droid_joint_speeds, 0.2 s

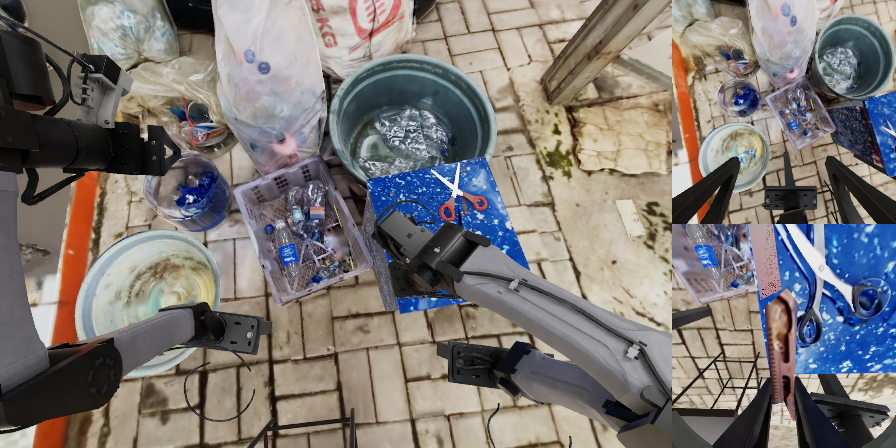R joints 53 87 59 -62 0 37, 146 -109 70, -1 0 -100, 28 -96 0, 23. L joints 13 76 98 -84 8 10, 273 353 297, 46 -2 -89, 2 -100 3, 92. Camera 55 0 713, 29 9 -95, 12 -99 -6

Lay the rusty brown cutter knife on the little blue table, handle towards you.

[-0.02, 0.11, -0.20, 0.28, 0.00, -0.02, 1.00, 0.00, 0.00, 0.00, 0.00, 0.00, 0.00, 0.00]
